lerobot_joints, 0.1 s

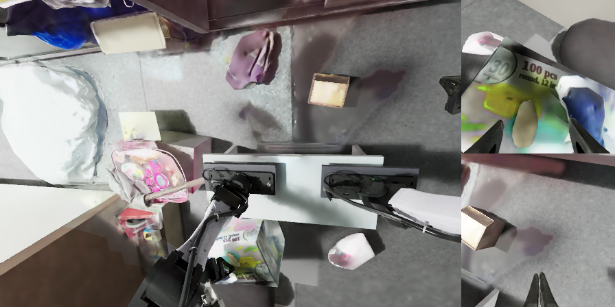R joints -49 121 51 -22 -29 -64, 255 -344 221, 37 33 -87, 30 -93 -23, 0. L joints 148 96 47 -28 -43 -66, -316 239 351, -52 -48 -70, -65 76 -4, 67. Camera 280 -3 958, -27 29 -92, -7 -96 -28
{"right_j1.pos": -49.2, "right_j2.pos": 120.9, "right_j3.pos": 51.5, "right_j4.pos": -21.8, "right_j5.pos": -29.2, "right_j6.pos": -64.1, "right_grip.pos": 0, "left_j1.pos": 147.6, "left_j2.pos": 95.7, "left_j3.pos": 47.2, "left_j4.pos": -27.6, "left_j5.pos": -43.0, "left_j6.pos": -66.4, "left_grip.pos": 72}

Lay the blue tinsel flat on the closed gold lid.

{"right_j1.pos": -49.2, "right_j2.pos": 120.9, "right_j3.pos": 51.5, "right_j4.pos": -21.8, "right_j5.pos": -29.2, "right_j6.pos": -64.1, "right_grip.pos": 0, "left_j1.pos": 154.2, "left_j2.pos": 103.8, "left_j3.pos": 68.1, "left_j4.pos": -43.0, "left_j5.pos": -26.8, "left_j6.pos": -66.0, "left_grip.pos": 84}
